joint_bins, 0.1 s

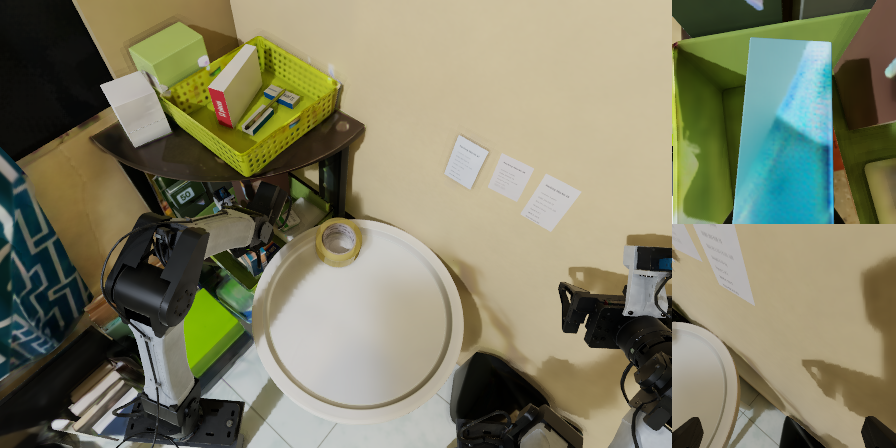R joints -42 38 64 -68 -35 -27, 188 -347 394, 83 2 -55, 2 -100 0, 94. L joints -17 111 63 -22 -32 -55, 406 283 110, 42 43 -80, 69 -72 -2, 38. Camera -83 31 960, 53 3 -84, 7 -100 1

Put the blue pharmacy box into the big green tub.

128 128 128 128 128 128 255 128 128 128 128 128 128 179
